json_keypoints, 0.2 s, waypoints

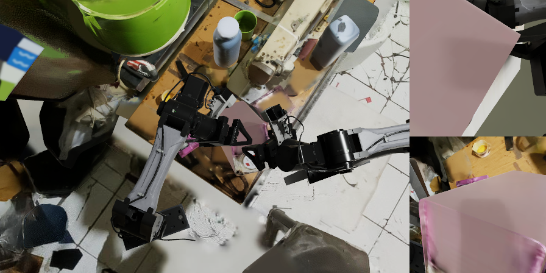R 113 -48 268, 53 49 -69, 25 -87 -42, 92. L 133 10 284, -46 -67 -58, -31 -50 81, 92. Camera -18 150 1301, 18 -7 -98, -33 -94 0
{"right": {"points": [49.3, -106.4, 350.6, 99.3, 0.9, 291.3, 127.5, -96.7, 244.2]}, "left": {"points": [188.8, 90.0, 353.9, 116.1, -17.9, 329.2, 150.6, 37.8, 238.3]}}

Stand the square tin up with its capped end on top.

{"right": {"points": [73.3, -108.2, 360.4, 108.7, 12.4, 318.7, 149.7, -72.5, 258.3]}, "left": {"points": [226.1, 58.9, 351.6, 151.0, -48.5, 332.5, 201.8, -9.4, 240.7]}}
